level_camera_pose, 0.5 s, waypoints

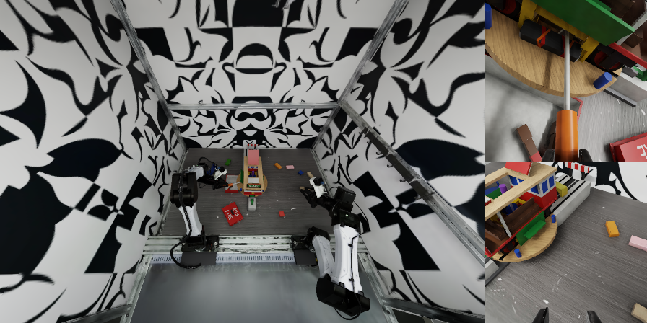R 335 664 334, -48 45 75, 84 0 54, 25. L -105 819 451, 87 50 0, 24 -42 -88, 15. Camera 904, 1 78 62, 100 -1 0
R584666333452545575584500554025 L474705363587550500524458412015

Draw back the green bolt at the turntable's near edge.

L463705361587550498522458412000
